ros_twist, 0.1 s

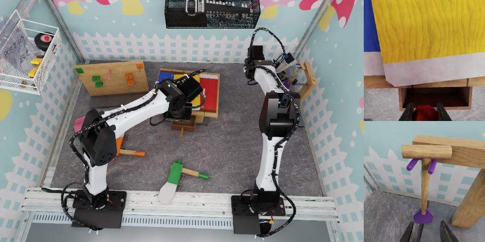R 518 -444 169, 23 -90 -37, -97 -24 0, 29. L 316 7 143, 30 -5 -95, -9 -100 3, 26. Camera -139 -19 922, 48 2 -87, 4 -100 0

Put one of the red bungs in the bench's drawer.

right_twist: {linear: {x: 0.000, y: 0.000, z: 0.000}, angular: {x: 0.00, y: 0.00, z: 0.00}}
right_gripper: {position: 0.029}
left_twist: {linear: {x: 0.002, y: 0.001, z: -0.022}, angular: {x: -0.02, y: 0.05, z: 0.03}}
left_gripper: {position: 0.000}
